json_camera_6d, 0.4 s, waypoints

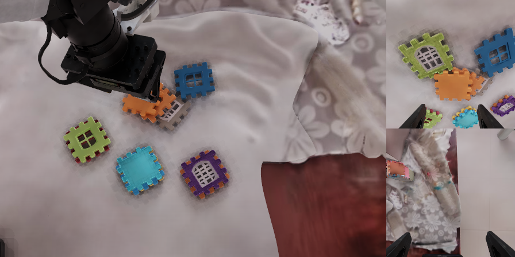R 439 -279 495, 0 -10 99, 99 -14 -2, 95. L -82 -51 736, 21 43 88, 92 23 -33, 65. Camera 711, -9 -35 -93
{"right": {"position": [0.439, -0.279, 0.495], "rotation": [-0.138, -0.985, -0.103, 0.990, -0.137, -0.018], "gripper": 0.095}, "left": {"position": [-0.082, -0.051, 0.736], "rotation": [0.346, -0.873, 0.344, 0.916, 0.234, -0.327], "gripper": 0.065}}

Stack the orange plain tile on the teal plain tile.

{"right": {"position": [0.439, -0.279, 0.495], "rotation": [-0.137, -0.985, -0.104, 0.991, -0.136, -0.018], "gripper": 0.095}, "left": {"position": [-0.073, -0.045, 0.761], "rotation": [0.348, -0.874, 0.339, 0.911, 0.230, -0.341], "gripper": 0.066}}
